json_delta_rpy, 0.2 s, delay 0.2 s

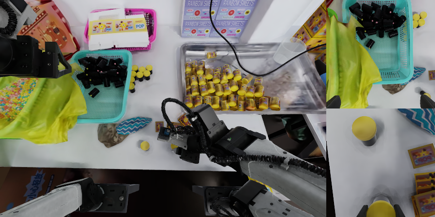R 163 -33 43, 10 54 -84, 98 -20 -1, 31. L 281 278 304, 47 0 -88, 0 -100 0, 94. Camera 57 0 554, 44 2 -90, 2 -100 -2

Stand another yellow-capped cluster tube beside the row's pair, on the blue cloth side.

{"right": {"position": {"x": -0.3, "y": -0.3, "z": 0.1}, "rotation": {"roll": 0.1, "pitch": 0.0, "yaw": 0.0}, "grip": 0.27}}
